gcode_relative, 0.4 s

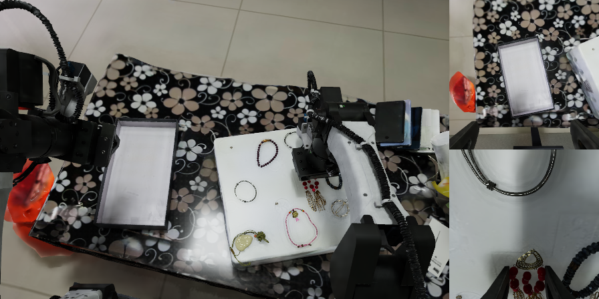R 386 -151 111, -2 0 -100, 37 -93 -1, 37. L 274 274 322, 49 1 -87, -1 -100 -2, 94. Camera 63 -19 812, 44 10 -89, 22 -97 0

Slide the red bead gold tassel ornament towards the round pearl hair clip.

T1 G91 G1 X-0.3 Y0.3 Z0.1 A0.1 B0.1 C0.2 S46.9
